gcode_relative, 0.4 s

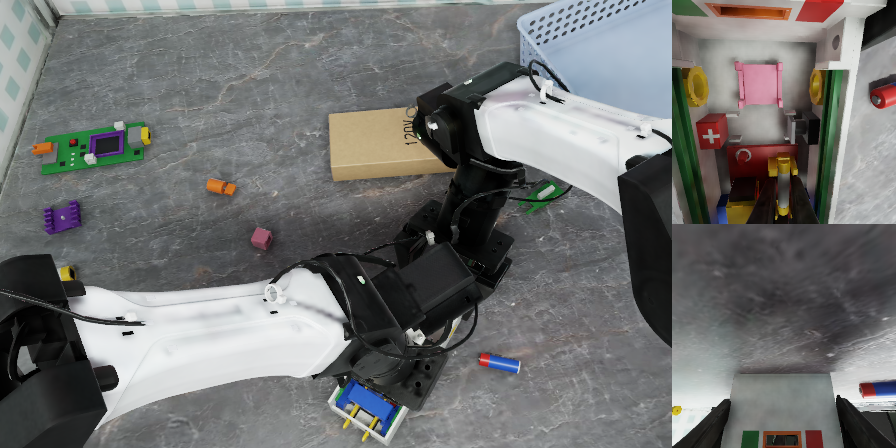R 274 -33 32, -46 26 -85, -49 -87 0, 72. L 182 5 26, 9 -17 -98, -49 -87 11, 11. Camera -1 5 713, 47 11 -88, 6 -99 -9

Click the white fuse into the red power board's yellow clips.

T1 G91 G1 X-1.8 Y0.9 Z1.0 A0.0 B0.6 C-0.3 S62.0
T2 G91 G1 X-0.1 Y3.7 Z12.3 A0.0 B-0.4 C0.5 S11.3
